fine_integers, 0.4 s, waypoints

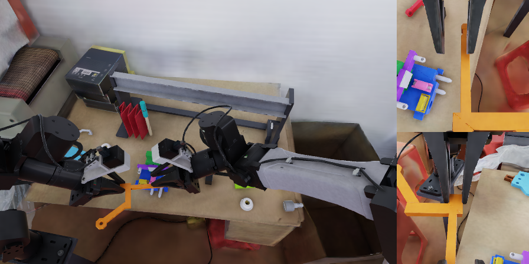R 170 95 156, -32 89 -33, 94 34 0, 21. L 136 173 159, 20 -64 -74, -94 -33 3, 14. Camera -49 -39 673, 57 10 -81, 17 -99 0
17023,9533,15645,-11472,-16350,-8177,2140,13645,17260,15930,21149,-14869,7830,1431

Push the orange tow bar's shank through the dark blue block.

17101,7741,15683,-11439,-16393,-7862,2218,14145,16921,16412,21020,-14898,8209,26
